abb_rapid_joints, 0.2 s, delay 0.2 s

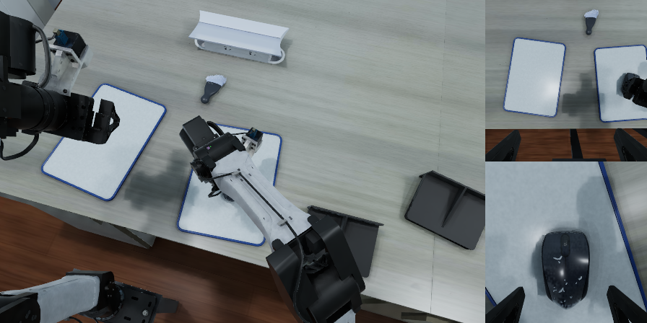R joints 49 124 99 -59 14 67, 319 55 59, 25 -8 -97, -32 -95 0, 84. L joints 14 78 98 -83 6 12, 282 298 307, 46 1 -89, 1 -100 -1, 95. Camera 60 -33 807, 38 10 -92, 26 -96 0
T_ROB_R: MoveAbsJ [49.2,123.5,99.1,-59.5,14.0,66.5], vmax, fine, tool0;
T_ROB_R: g_MoveTo 83.9;
T_ROB_L: MoveAbsJ [13.8,77.9,98.1,-83.1,6.1,11.7], vmax, fine, tool0;
T_ROB_L: g_MoveTo 94.6;

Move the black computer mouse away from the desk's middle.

T_ROB_R: MoveAbsJ [47.5,125.8,95.0,-52.2,13.6,65.6], vmax, fine, tool0;
T_ROB_R: g_MoveTo 71.0;
